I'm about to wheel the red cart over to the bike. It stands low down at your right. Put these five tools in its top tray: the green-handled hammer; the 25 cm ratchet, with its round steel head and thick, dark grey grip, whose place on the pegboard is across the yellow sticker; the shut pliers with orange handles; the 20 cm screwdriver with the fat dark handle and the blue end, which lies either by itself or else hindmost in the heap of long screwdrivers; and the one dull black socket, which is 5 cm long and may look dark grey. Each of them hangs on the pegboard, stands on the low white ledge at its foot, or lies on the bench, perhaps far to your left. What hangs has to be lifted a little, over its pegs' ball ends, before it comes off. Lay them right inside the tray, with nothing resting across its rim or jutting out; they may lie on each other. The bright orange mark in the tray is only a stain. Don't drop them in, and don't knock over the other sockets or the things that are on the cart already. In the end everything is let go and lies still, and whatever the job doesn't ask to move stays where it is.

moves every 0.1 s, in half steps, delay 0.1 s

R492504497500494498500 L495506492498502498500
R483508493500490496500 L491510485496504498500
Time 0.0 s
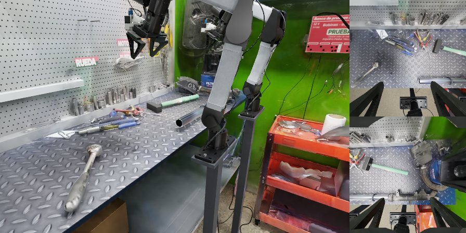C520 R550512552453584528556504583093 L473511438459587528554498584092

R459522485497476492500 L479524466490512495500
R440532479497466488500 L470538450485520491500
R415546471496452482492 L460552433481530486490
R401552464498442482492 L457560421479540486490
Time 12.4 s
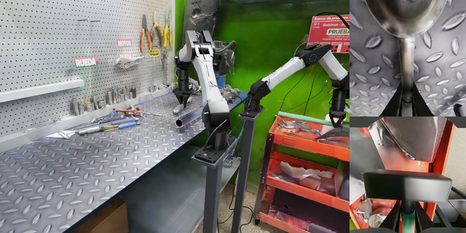C520 R719615510517598489440501420026 L512583515503600502595498468017

R569526486502522474490
R567522486500512474490
R567516486498508474490
R567498488498506474490
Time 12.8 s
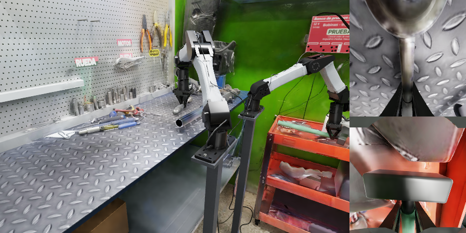C520 R718633510516598488435502424026 L512583515503600502595498468017

R567484488498506474490
R566472492498504474490
R562466495498502474490
R548468498496502480490
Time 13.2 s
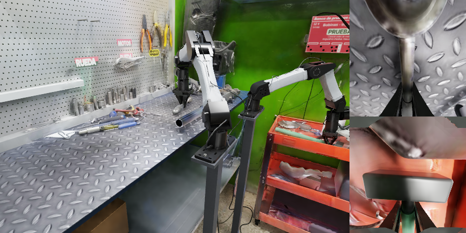C520 R717641510516598488434502425026 L511583515502600502595499468017

R528482500495502484490
R508490497495502492490
R494502501494500497490
R490504501494500499490
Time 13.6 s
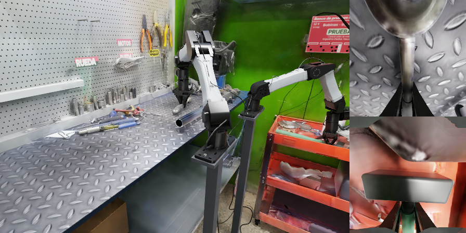C520 R718642510518598489433503425026 L511583515502600502595499468017

R488508501
R488506501
R488506501
R488506501
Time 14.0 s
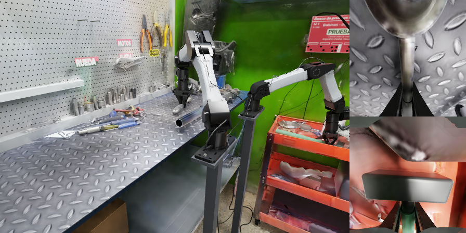C520 R718642510518598489433504425026 L511583515502600502595499468017

R488506501
R488506501
R488506501
R488506501
R488506501
R488506501494500501517 L502500500500500500516
R488506501494500501517 L502500500500500500516
R488506501494500501512 L502500500500500500512
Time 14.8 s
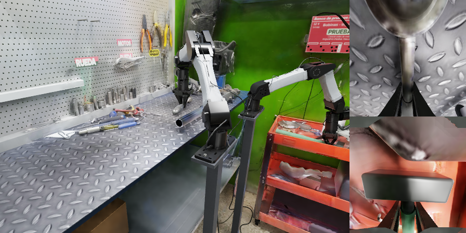C520 R717642512518598488434503425041 L510583515500600502595501468031

R493504493 L506500501
R495494490 L506490503
R495486490 L506482503
R493458493 L504458504
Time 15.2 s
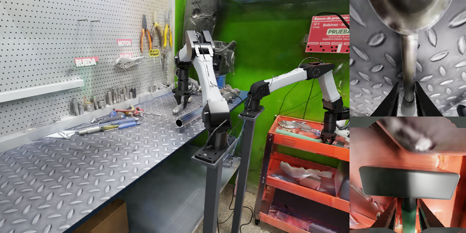C520 R717642512518598488434503425041 L510583514500600501595500468031

R492432495 L501432508504498498500
R500388498 L487412515508486499500
R516346503499498492500 L473402516512476501500
R509322511499492490500 L454416504512458501500
